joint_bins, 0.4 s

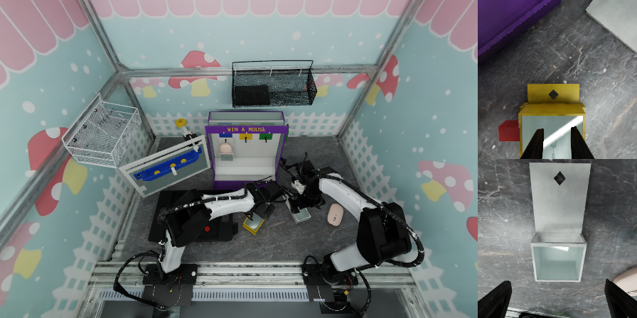R joints 16 87 59 -62 0 -2, 242 -235 78, -1 1 -100, 31 -95 -1, 91. L joints -60 114 81 -38 -7 -21, 247 -64 47, 27 -21 -94, -60 -80 0, 26. Camera -126 37 881, 62 1 -78, 0 -100 -1

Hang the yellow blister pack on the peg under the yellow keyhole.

128 128 128 128 128 128 254 126 117 150 74 135 122 130
